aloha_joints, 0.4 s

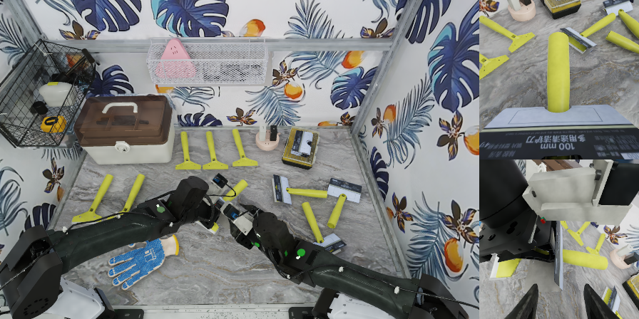R joints 53 58 28 6 17 -20, 242 -61 174, 75 54 -39, 66 -63 41, 50. L joints -48 87 56 -11 -2 -2, 291 -7 137, 52 -52 -68, -71 -71 1, 23. Camera -128 -61 883, 62 -1 -78, -1 -100 0
[-0.835, 1.513, 0.975, -0.201, -0.034, -0.036, 0.25, 0.928, 1.011, 0.497, 0.104, 0.288, -0.352, 0.54]

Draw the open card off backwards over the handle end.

[-0.835, 1.514, 0.970, -0.200, -0.034, -0.035, 0.00, 0.900, 1.105, 0.500, 0.215, 0.283, -0.381, 0.54]
